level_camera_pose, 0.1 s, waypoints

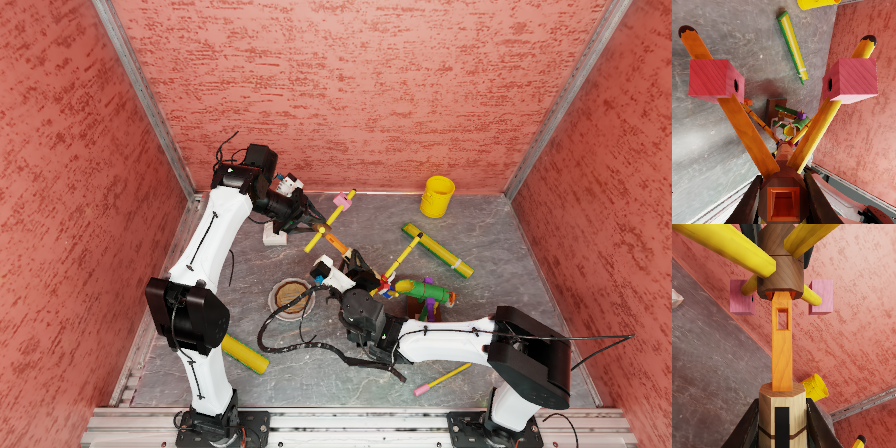R 42 659 435, -7 4 100, 64 -77 7, 28. L -39 599 491, 75 65 11, 64 -76 10, 30. Camera 883, 1 77 63, 100 -1 0
R510665359493504600564423507028 L490650373575565511564424510030

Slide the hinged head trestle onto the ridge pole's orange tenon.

R510664359492503600565425508000 L490648371575566511565425507000
